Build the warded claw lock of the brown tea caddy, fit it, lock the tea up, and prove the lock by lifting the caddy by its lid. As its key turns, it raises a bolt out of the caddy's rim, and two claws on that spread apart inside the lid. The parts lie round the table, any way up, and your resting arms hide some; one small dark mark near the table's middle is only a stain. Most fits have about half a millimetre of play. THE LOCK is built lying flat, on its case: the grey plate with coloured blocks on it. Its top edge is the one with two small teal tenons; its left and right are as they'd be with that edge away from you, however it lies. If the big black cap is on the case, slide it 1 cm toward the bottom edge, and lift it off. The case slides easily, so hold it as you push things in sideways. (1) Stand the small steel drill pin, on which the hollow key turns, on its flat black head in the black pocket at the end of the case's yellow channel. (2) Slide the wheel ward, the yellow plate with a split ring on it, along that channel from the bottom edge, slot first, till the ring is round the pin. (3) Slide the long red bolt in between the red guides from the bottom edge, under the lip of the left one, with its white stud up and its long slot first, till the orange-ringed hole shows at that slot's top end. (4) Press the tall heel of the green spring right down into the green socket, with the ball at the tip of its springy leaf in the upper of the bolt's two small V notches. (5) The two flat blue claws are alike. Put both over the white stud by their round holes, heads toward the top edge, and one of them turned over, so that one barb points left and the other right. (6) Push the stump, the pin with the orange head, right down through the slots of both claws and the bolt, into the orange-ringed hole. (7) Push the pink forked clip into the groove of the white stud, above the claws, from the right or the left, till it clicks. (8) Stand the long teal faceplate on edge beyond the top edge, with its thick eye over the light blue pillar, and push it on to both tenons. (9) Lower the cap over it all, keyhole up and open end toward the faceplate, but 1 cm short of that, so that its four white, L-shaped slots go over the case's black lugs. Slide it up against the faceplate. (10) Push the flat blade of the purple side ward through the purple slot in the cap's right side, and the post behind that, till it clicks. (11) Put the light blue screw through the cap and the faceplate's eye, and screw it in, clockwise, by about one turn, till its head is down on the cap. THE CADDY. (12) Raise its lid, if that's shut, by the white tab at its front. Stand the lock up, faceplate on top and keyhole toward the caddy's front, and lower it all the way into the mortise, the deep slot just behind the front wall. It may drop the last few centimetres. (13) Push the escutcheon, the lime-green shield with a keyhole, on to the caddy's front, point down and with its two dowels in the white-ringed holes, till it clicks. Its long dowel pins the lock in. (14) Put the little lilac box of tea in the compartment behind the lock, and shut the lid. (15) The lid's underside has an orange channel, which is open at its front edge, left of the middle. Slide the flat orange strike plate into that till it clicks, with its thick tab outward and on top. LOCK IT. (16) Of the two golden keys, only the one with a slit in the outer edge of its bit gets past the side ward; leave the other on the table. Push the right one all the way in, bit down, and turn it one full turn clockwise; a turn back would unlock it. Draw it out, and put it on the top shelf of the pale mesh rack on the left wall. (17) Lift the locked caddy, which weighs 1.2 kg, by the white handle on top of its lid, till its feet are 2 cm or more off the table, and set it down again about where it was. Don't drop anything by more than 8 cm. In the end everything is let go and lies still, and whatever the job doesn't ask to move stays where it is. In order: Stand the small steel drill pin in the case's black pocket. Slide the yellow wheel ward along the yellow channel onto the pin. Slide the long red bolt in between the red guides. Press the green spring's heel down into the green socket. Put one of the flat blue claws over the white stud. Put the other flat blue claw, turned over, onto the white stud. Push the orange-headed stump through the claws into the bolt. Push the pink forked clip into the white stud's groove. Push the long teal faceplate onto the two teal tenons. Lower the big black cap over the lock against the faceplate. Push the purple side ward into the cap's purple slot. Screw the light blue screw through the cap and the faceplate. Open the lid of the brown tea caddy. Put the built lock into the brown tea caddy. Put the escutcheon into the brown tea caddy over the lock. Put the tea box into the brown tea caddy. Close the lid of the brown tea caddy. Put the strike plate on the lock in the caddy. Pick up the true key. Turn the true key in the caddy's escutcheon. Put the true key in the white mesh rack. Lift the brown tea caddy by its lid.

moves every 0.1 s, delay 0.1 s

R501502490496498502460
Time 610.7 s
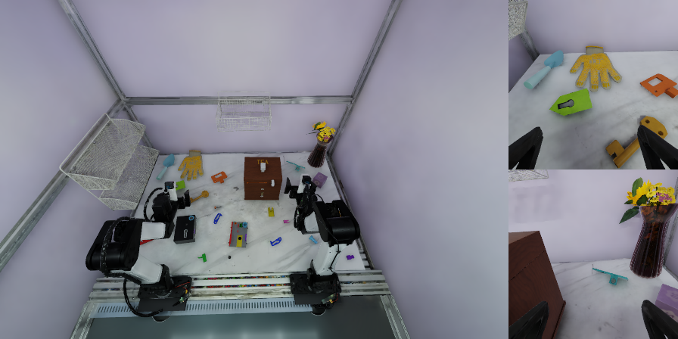C552 R558691387498506600600506502095 L407701375493535593600503507096

R503503480492496504460
R499505460483491508460
R496504447477487512469
R487511439469484514479
R478527436461483514494
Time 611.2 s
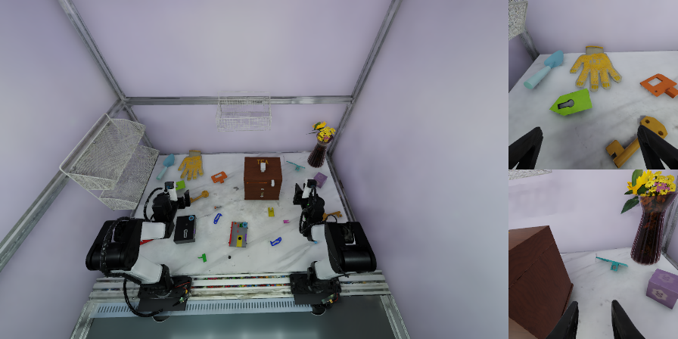C552 R559688375490516598599513508029 L407701375493535593600503507096

R468544433452483512500
R463552430447484511500
R458546432446488508500
R453540431447490505500
R449535433449494500500
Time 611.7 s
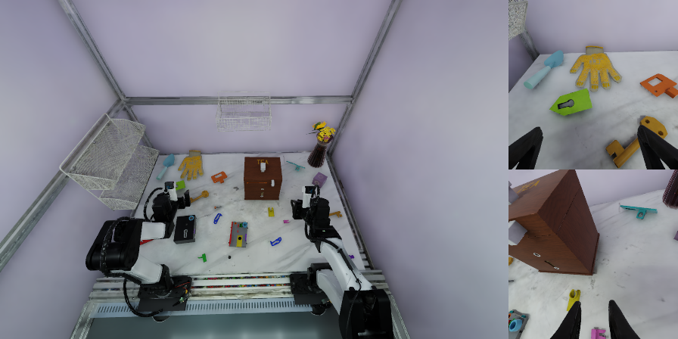C552 R544694351466560572593532518026 L407701375493535593600503507096

R452531436451499494500
R450527443454503488500
R449523450457507484500
R447518460464510480500
R446514468469512478500
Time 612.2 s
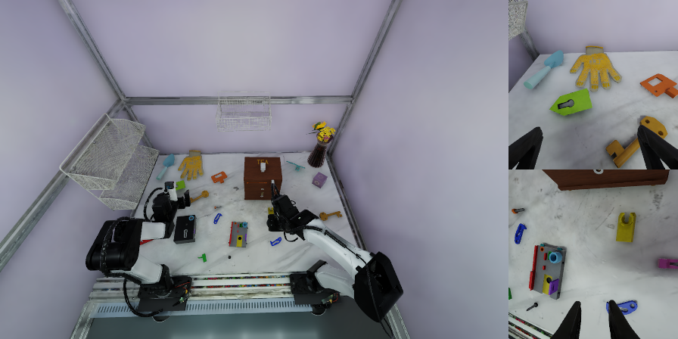C552 R516704330471593523596527512026 L407701375493535593600503507096

R449510476475512477500
R452507481479511477500
R469504486485510480500
R484502488490508484500
R504499490494507487500
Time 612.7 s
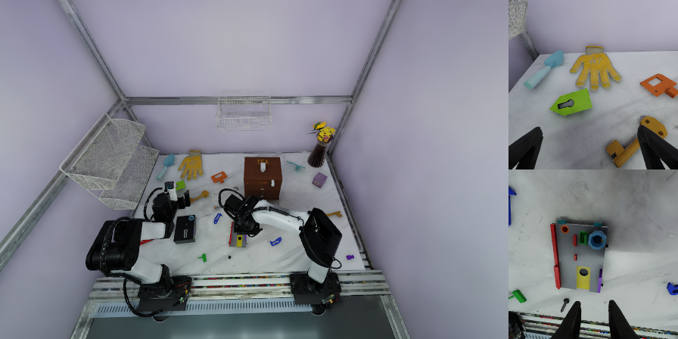C552 R492708325491600501600509502026 L407701375493535593600503507096

R511498492496505490500
R512498495498503492500
R510498497499501494500
R508498498500501495500
R507498499500501495500
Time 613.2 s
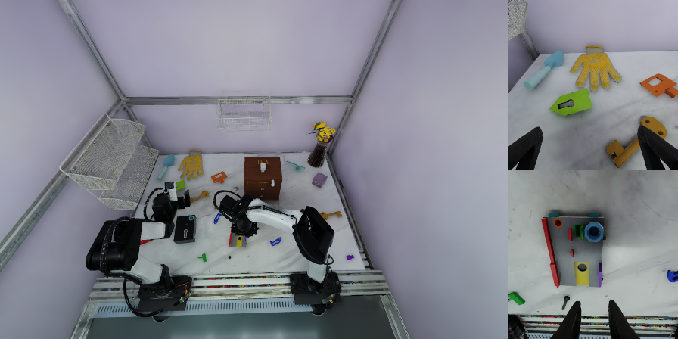C552 R492707323496600497600504497026 L407701375493535593600503507096

R506499499500500496500
R504499499500500497500
R503501499
hold
hold
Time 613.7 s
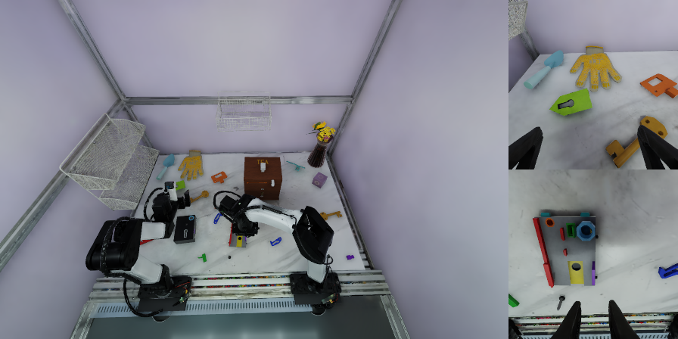C552 R494707323501600497600499497026 L407701375493535593600503507096

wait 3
R498509501
R497518502501501500500
R498519502
R500522500
R500521500
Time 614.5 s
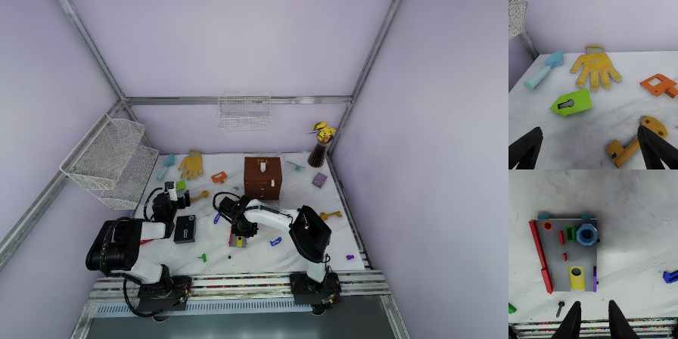C552 R493710323501600498600499496026 L407701375493535593600503507096

R499521500
R499517500
R500515500
R500514500
R501515499
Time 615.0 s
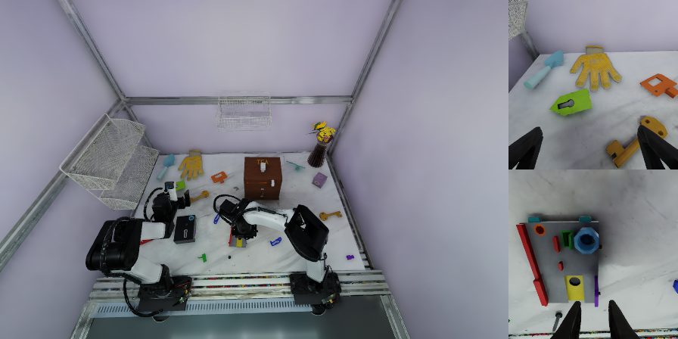C552 R493715323501600498600499496026 L407701375493535593600503507096

R502515499
R502514499
R502514499
R502511499
R503509499
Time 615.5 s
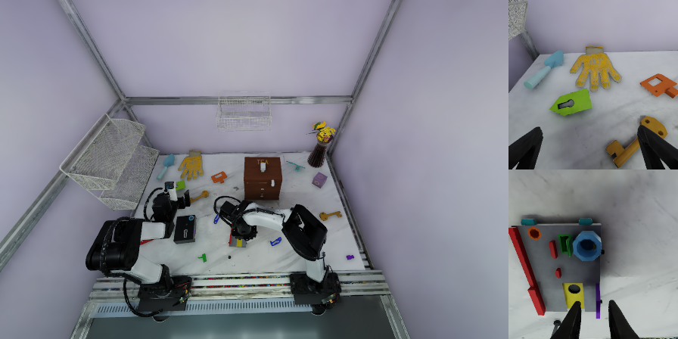C552 R493719323501600498600499496026 L407701375493535593600503507096

R503507499500500500491
R503506498500500500491
R504506498500500500485
R503506498500500500487
R503504499500500500490
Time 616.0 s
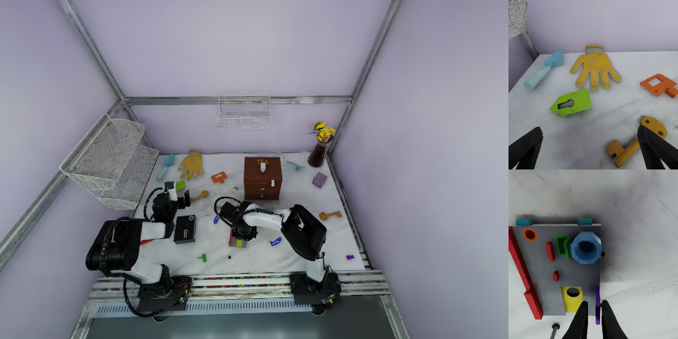C552 R493720323501600498600499496008 L407701375493535593600503507096

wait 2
R502501499
R502501499
R502501499
R502501499
R502501499
R502501499
R502501499
R502501499
R502501499
R502498499
R503494498
R503479499
R502464500
R508465519500497500496
R512470539500493501496
R510487537501493502496
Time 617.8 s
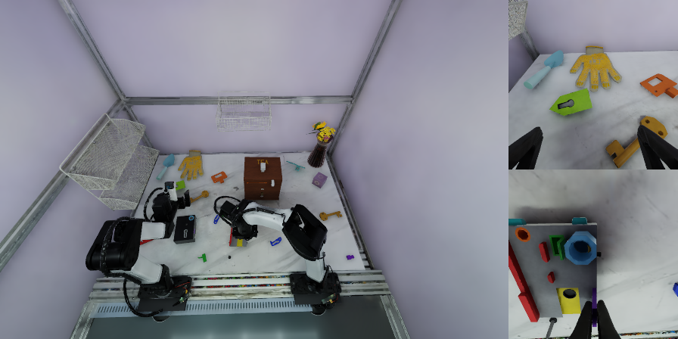C552 R495715326502600498600498498004 L407701375493535593600503507096

R507504524500494501496
R501516506499494500496
R496520498499494500496
R495515499500496501496
R494509501500497502496
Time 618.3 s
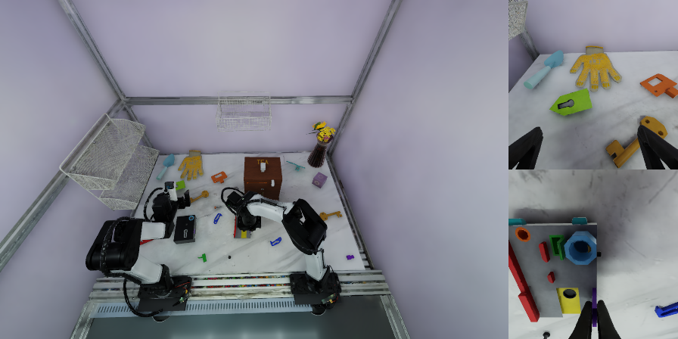C552 R498720332504600497600496500004 L407701375493535593600503507096

R493504503501498503496
R495503502
R496503500
R497503499
R498503499
R498503499
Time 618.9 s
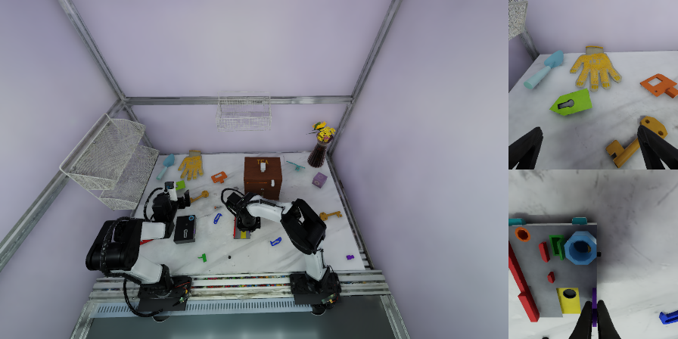C552 R497720333502600498600498501004 L407701375493535593600503507096

R498502499
R499502499
R500502499
R500502499
R500502499499500499514
R500502499499500499508
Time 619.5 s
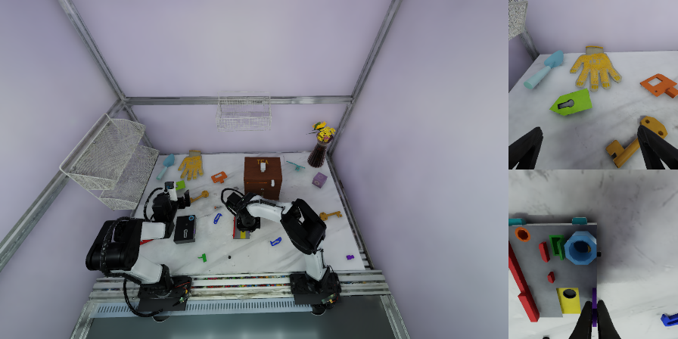C552 R497720333501600498600499502005 L407701375493535593600503507096

R500501499499500500506
R500496499
R499494500
R500494500
R500494500
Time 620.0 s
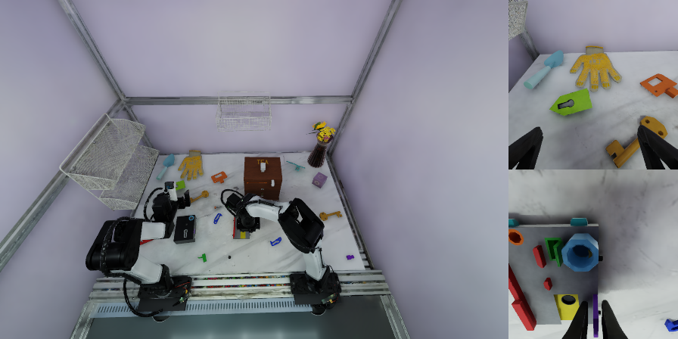C552 R497722333502600497600499502012 L407701375493535593600503507096

R500494500
R500494500
R500494500
R500495500
R501497500
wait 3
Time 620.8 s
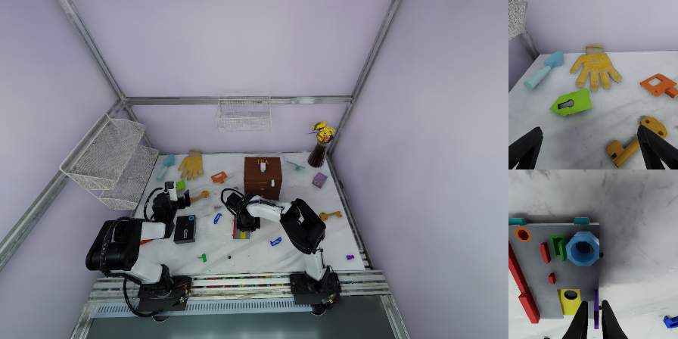C552 R497721333501600498600499502012 L407701375493535593600503507096

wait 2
R500498500
R501497500
R500487500
R500477500
R498464501500500500500
R496455502
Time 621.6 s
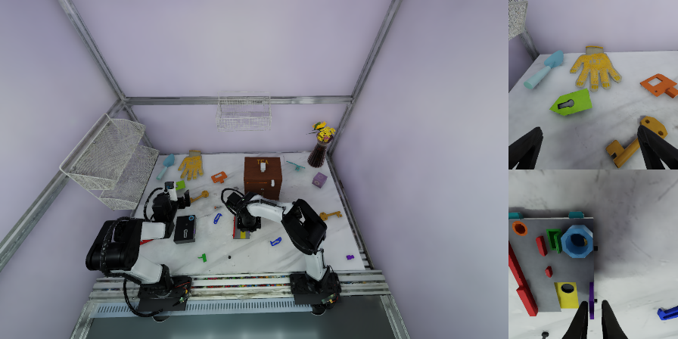C552 R498718332502600497600498502012 L407701375493535593600503507096

R487464487500488500500
R481478469500476499500
R474493455499465498516
R470500454499461499516
R469502459500461500509
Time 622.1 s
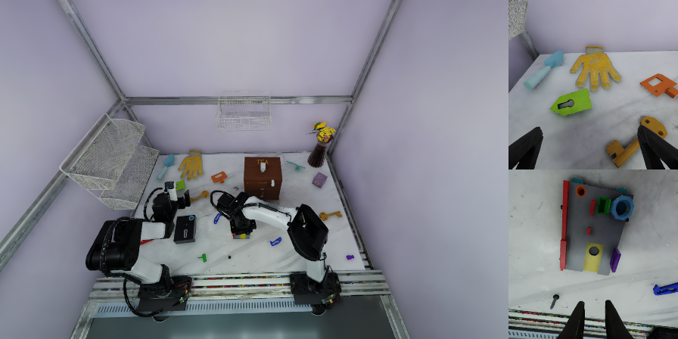C552 R490708323502600498597499526023 L407701375493535593600503507096

R468504461501461500500
R468505463501462500500
R469508465500463499500
R477510475500472498500
R483511484500480498500
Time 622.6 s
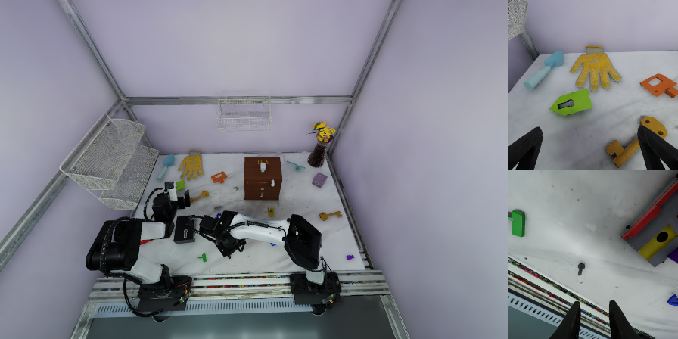C552 R478707305501600499570500572027 L407701375493535593600503507096

R491509493500488498500
R493508499500494499500
R495507501500497499500
R495507501
R495507501
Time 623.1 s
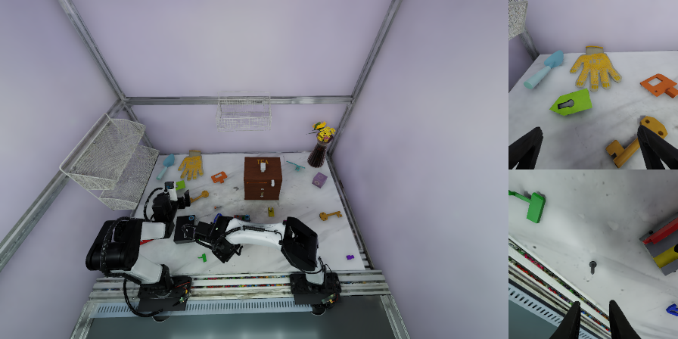C552 R477707303501600499563500578027 L407701375493535593600503507096

R495507501
R495507501
R496504501
R497501500
R498500500
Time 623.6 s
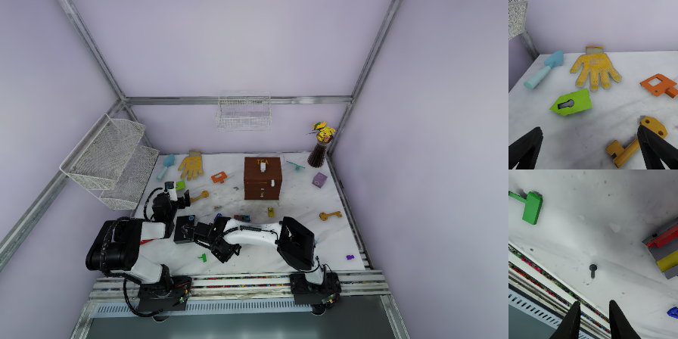C552 R476709303503600498562500578027 L407701375493535593600503507096

hold
hold
hold
hold
hold
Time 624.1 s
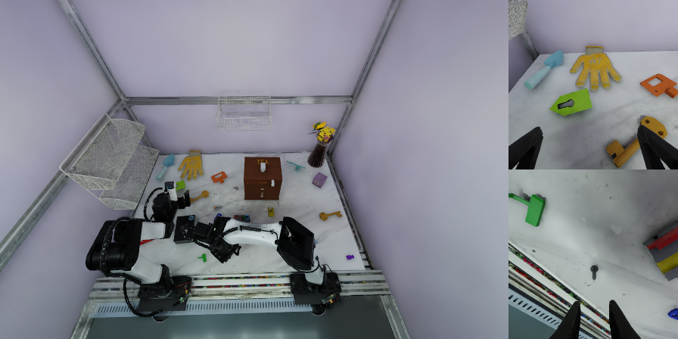C552 R476709303502600499562500578027 L407701375493535593600503507096

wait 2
R501510500
R501519500
R502519499
R501521499
R500521500
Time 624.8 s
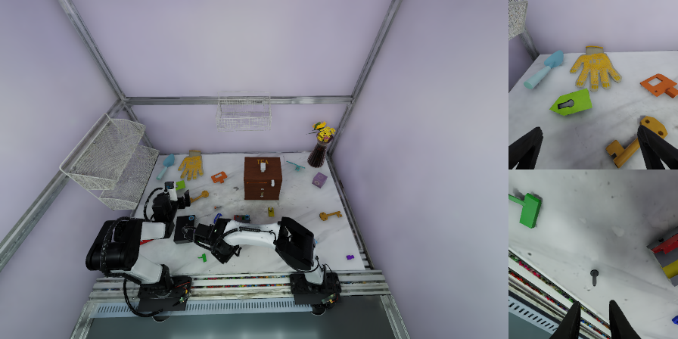C552 R476713303502600499562500578027 L407701375493535593600503507096

R501522500
R501518500
R502516500
R501514500
R503515500
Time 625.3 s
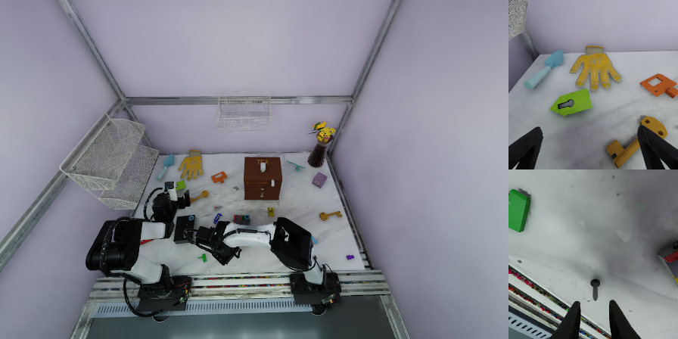C552 R475718303501600499562500578027 L407701375493535593600503507096

R503515500
R503515499
R503514500
R504512500
R504509499
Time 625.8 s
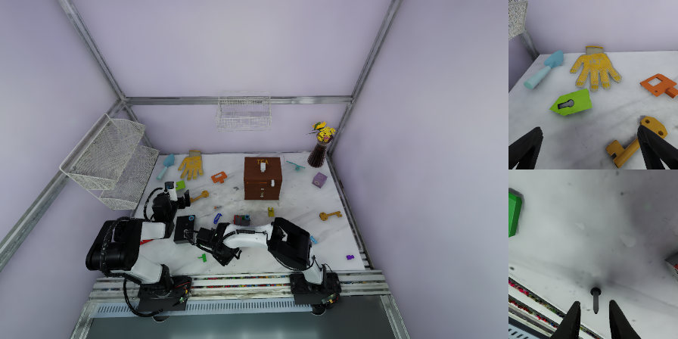C552 R475721303501600499562500578027 L407701375493535593600503507096

R504507499500500498494
R504506499500500498494
R505506499500500498488
R505506500500501498488
R505506500500501498490
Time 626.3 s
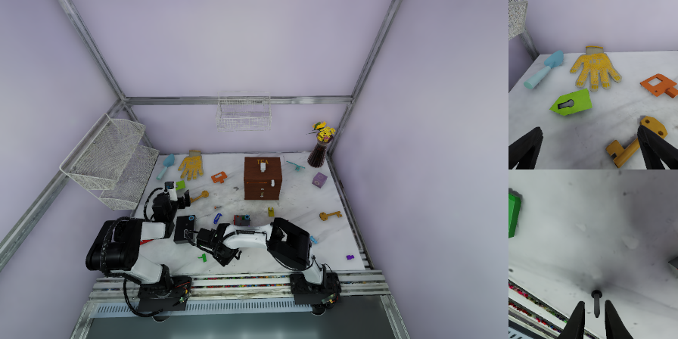C552 R475722302501600499562500578016 L407701375493535593600503507096

R503504500500501499492
R502502501500500499494
R500501501500500500495
R501500501500500500495
hold
R501500501500501500504
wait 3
L505500496498504503460
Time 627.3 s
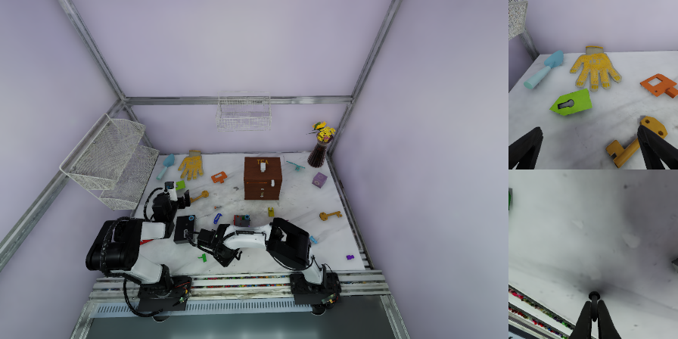C552 R476723302502600499562500578005 L407701375493535593600503507096

L510501493497509506460
L522502483493519513464
L531502475491527519483
R501497499 L539505467489534523491
R501493499 L542511464488538524500
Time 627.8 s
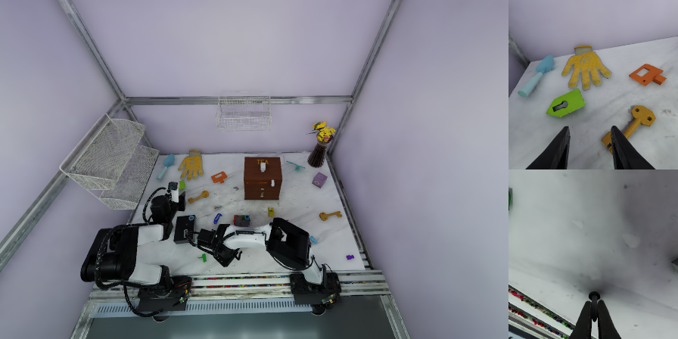C552 R476723302502600499562500578005 L413698371505538593598518487040

R503475503 L545518461487541524500
R503458506500501499500 L546522458487543524500
R514454530500505500500 L546520457490544523500
R521453555502509502500 L547515457493545521500
R534461573502512502500 L547509459496546518500
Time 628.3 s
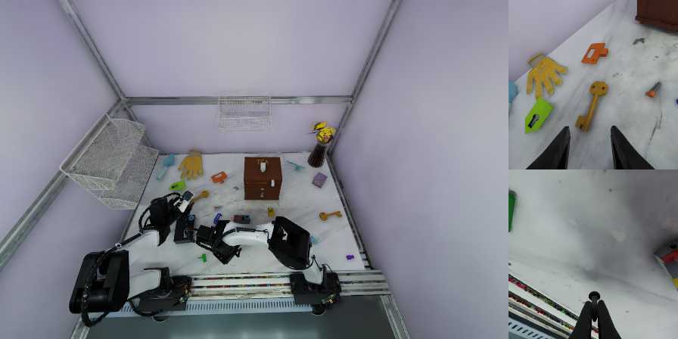C552 R479716309504600498566499575005 L429702359534553578571539442040

R538467577502511502500 L547505459499547516500
R525482556502506503500 L546504458502548514500
R513495536502501503500 L547503456503548511500
R501503515502497503500 L547502454505548508500
R494509505502495503500 L547501454507548505500
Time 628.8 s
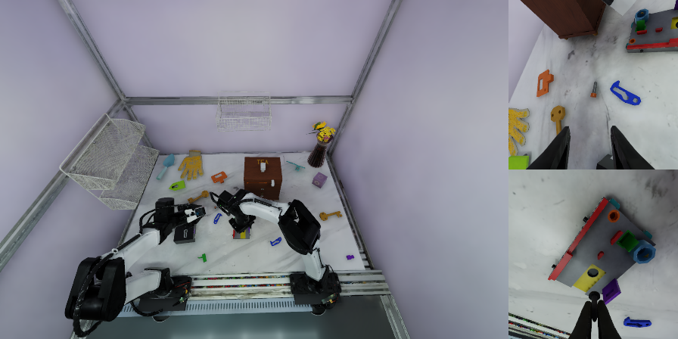C552 R491714332504600499577498563005 L446704346560560552521551417040

R495509502501497502500 L544501455508546502500
R495507502501497502500 L542502456508544499500
R494502503501498502500 L532500464506534498500
R495499502501498502500 L524497472504526497500
R495498502 L514495482502516497500
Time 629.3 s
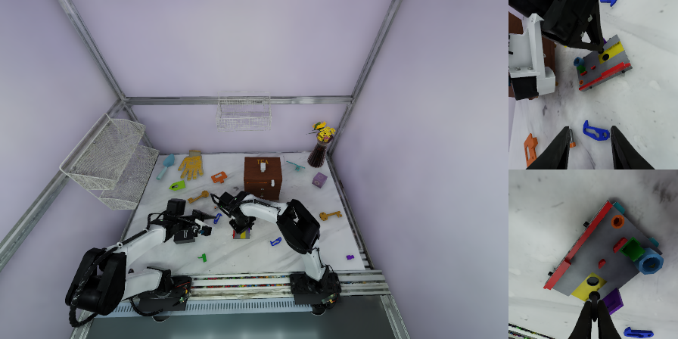C552 R491717332503600499576498564005 L459706333577559526480560423040

R496498501 L509495487500510497500
R496498501 L505497490498506497500
R497498501 L504497490496504497500
R497498501 L504498491496504497500
R497498501 L503498491495503497500
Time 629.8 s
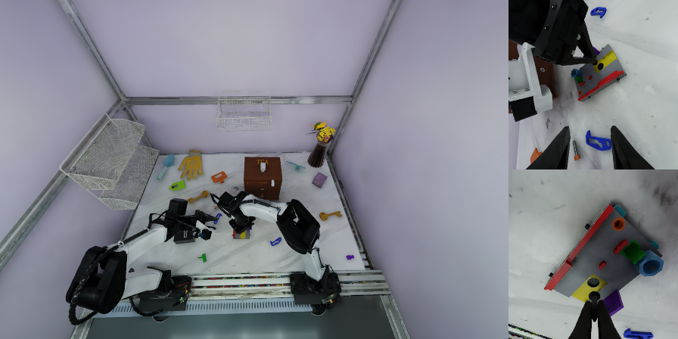C552 R490717332503600500576498565005 L461705332579557523476563426040

R497498501 L503498493496503498500
R497498501 L502498495497502499500
R497498501 L501499497
R497498501
R498498500
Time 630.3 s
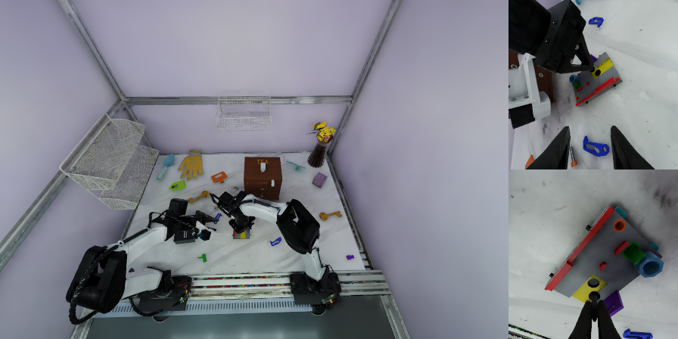C552 R490717333502600500575498566005 L461704330580556519475561425040

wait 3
R500504499
R500507499
R501509498
R502510498
R503512496498500500500
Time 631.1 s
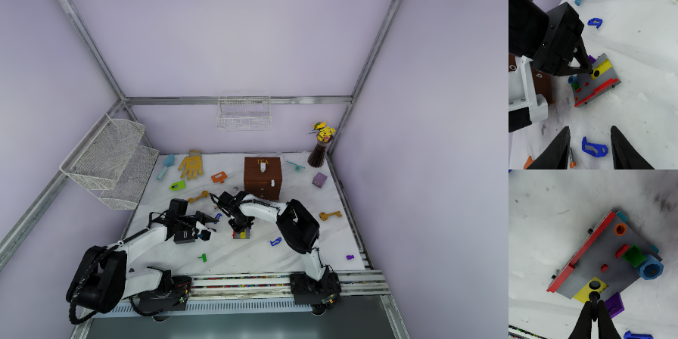C552 R489717333501600501575499566005 L461704330580556518475561425040

R504514496
R505513495
R505511496
R505509497
R505508497
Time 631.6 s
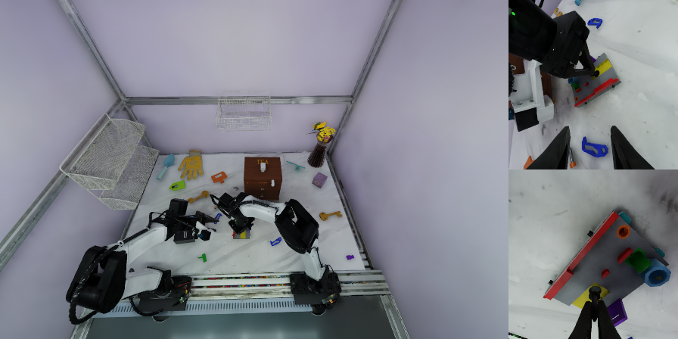C552 R489719333501600501575499566005 L461704330580556518475561425040

R505507496
R506507496
R506507496
R506507496
R505505497
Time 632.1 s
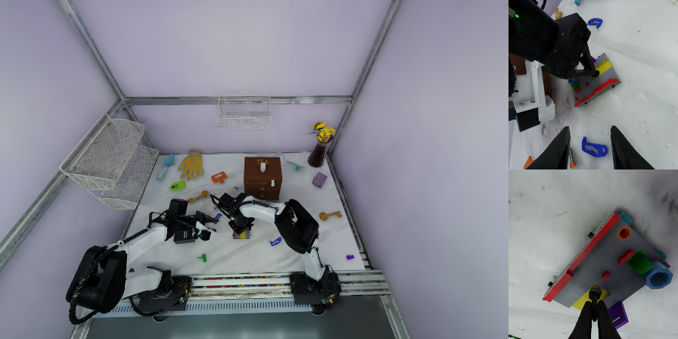C552 R489720333501600501575499566005 L461704330580556518475561425040

R502503498
hold
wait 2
R500500501
R500500502
hold
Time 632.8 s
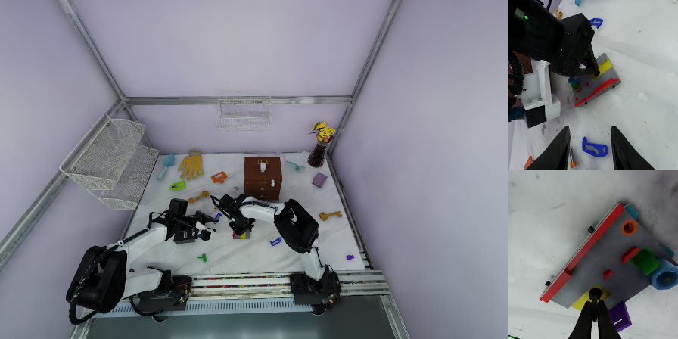C552 R490721332502600499575499566005 L461704330581556519475561425040

hold
R499499502
R499499501
R499499502
R499499502
R499499502
R499499501
R499499501
R499499501
R499499501
R499499501
R499499501
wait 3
R500500501
hold
R501501501
R501502501
R501503500
R501504500
R502505499
R502505498
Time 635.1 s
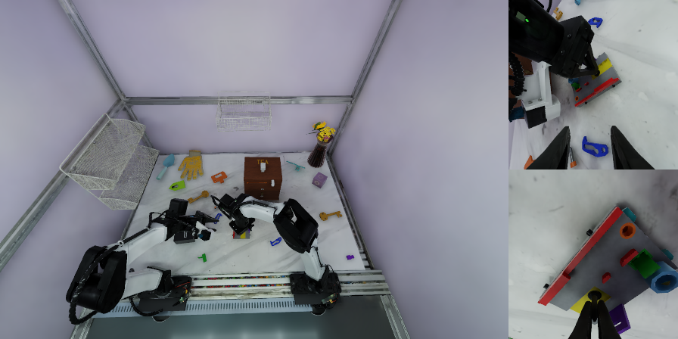C552 R490721333502600499575499566005 L461704330580556519475561425040

R503505498
R503505498
R503505498
R503505498
R503505498
R503504498
R502503498
R502502498
R502502498
R501501499
R500500500500500500500
R500501500500500500514
R500501500500500500511
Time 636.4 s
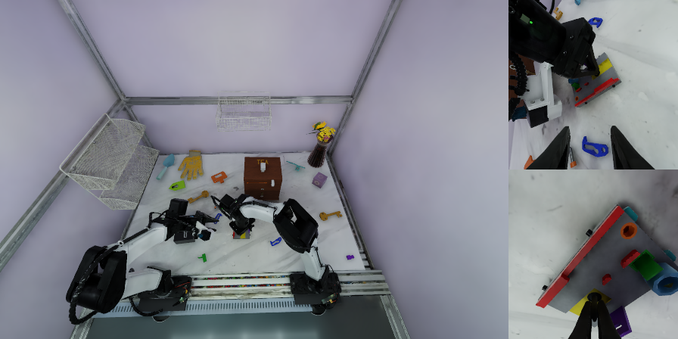C552 R490722333501600500575499566006 L461704330580556519475561425040

R501501500500500500506
R502500499
R503501498
R503500497
R502500497
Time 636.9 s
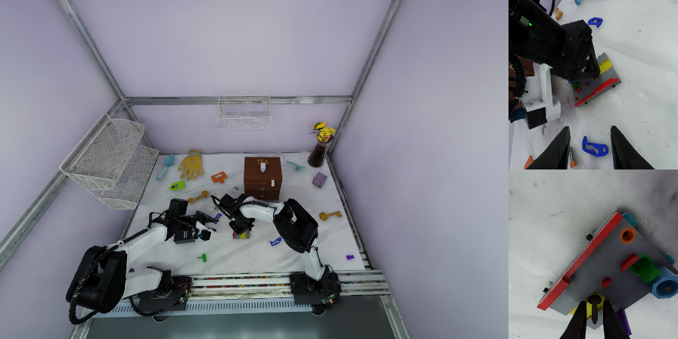C552 R489722333500600500575500566015 L461704330580556519475561425040

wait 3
R500498499
R500496499
R501488499
R501480499
R501462499501501500500
R499444500503501501500
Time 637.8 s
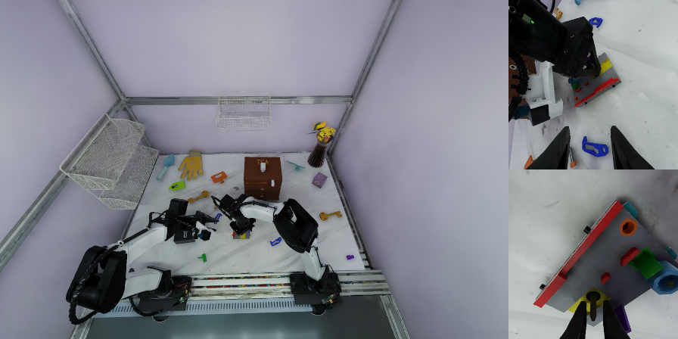C552 R491722332503600499575499566015 L461704330580556519475561425040

R512449495515506507500
R529462489525512511500
R542480491532518512529
R535488508536521515529
R526491533540525518516
